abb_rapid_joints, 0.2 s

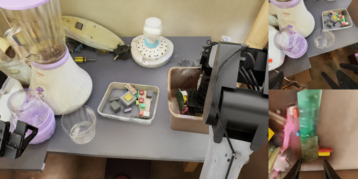R joints -15 117 78 -56 0 -3, 336 -232 21, -8 2 -100, -22 -98 0, 42. L joints 50 63 60 -72 38 65, 208 227 215, 60 -24 -76, -36 -93 2, 94. Camera -57 -20 665, 62 -2 -78, -3 -100 0
T_ROB_R: MoveAbsJ [-15.4,116.7,77.9,-55.8,0.4,-2.8], vmax, fine, tool0;
T_ROB_R: g_MoveTo 42.0;
T_ROB_L: MoveAbsJ [50.1,63.1,59.7,-72.3,38.2,65.5], vmax, fine, tool0;
T_ROB_L: g_MoveTo 93.9;

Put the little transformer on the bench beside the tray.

T_ROB_R: MoveAbsJ [-15.4,115.8,79.0,-57.5,0.4,-2.9], vmax, fine, tool0;
T_ROB_R: g_MoveTo 42.4;
T_ROB_L: g_MoveTo 94.6;
